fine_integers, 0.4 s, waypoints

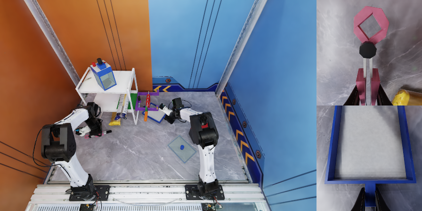R 478 -121 21, 37 48 -80, 83 -55 6, 14. L 332 326 54, 0 0 -100, 96 28 0, 24. Camera -125 -63 879, 64 0 -76, -1 -100 -1
47786,-12067,2113,-24181,-13313,-8534,1390,33194,32635,5403,18824,25092,4,2357

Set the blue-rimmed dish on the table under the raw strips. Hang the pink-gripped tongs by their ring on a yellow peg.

46978,-10740,1418,-23318,-13200,-8368,0,33192,32636,5403,18824,25093,4,0
